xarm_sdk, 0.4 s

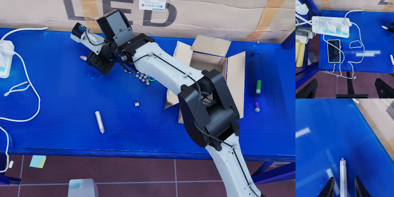R 464 86 33, 30 56 -77, 89 -46 0, 35. L 274 353 296, 44 0 -90, 0 -100 0, 95. Camera 0 -1 853, 37 -9 -92, -3 -100 8
right.set_servo_cartesian([463.6, 85.5, 32.8, 179.7, -39.4, 62.6])
right.set_gripper_position(312)
left.set_servo_cartesian([274.2, 352.5, 295.7, -179.8, -26.2, 0.2])
left.set_gripper_position(850)

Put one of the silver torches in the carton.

right.set_servo_cartesian([459.8, 83.2, 12.2, 180.2, -38.6, 62.3])
right.set_gripper_position(316)
left.set_servo_cartesian([274.1, 352.5, 295.7, -179.9, -26.3, 0.2])
